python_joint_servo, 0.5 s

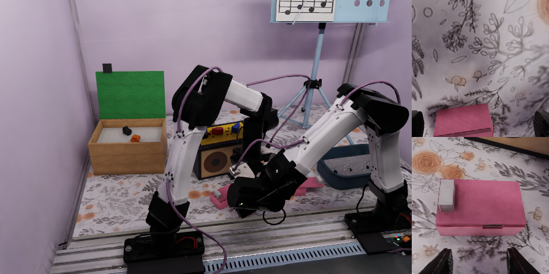R joints 94 112 65 -24 51 57, 107 89 61, 76 24 -61, 39 -91 13, 34. L joints -52 112 81 -66 5 16, 190 34 59, -15 4 -99, -92 -37 13, 72. Camera -568 289 688, 84 -13 -52, -15 -99 1
right.servo_j([1.640, 1.949, 1.129, -0.420, 0.883, 1.002])
right.gripper.move(0.034)
left.servo_j([-0.909, 1.958, 1.417, -1.154, 0.091, 0.286])
left.gripper.move(0.072)

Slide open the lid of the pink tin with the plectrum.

right.servo_j([1.622, 2.029, 1.249, -0.397, 0.897, 0.923])
left.servo_j([-0.924, 2.015, 1.483, -1.278, -0.005, 0.241])
